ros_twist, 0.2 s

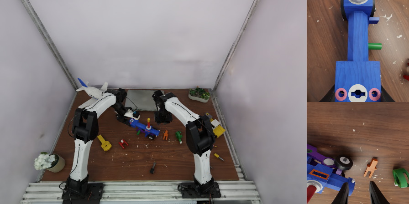R 351 -112 105, 4 7 -100, 7 -99 -7, 33. L 385 82 69, -21 -47 -86, -91 42 0, 52. Camera -120 -53 896, 63 -1 -78, -1 -100 1

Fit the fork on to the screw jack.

right_twist: {linear: {x: 0.012, y: -0.042, z: -0.045}, angular: {x: -0.06, y: 0.28, z: -0.29}}
right_gripper: {position: 0.034}
left_twist: {linear: {x: 0.000, y: 0.000, z: 0.000}, angular: {x: 0.00, y: 0.00, z: 0.00}}
left_gripper: {position: 0.038}
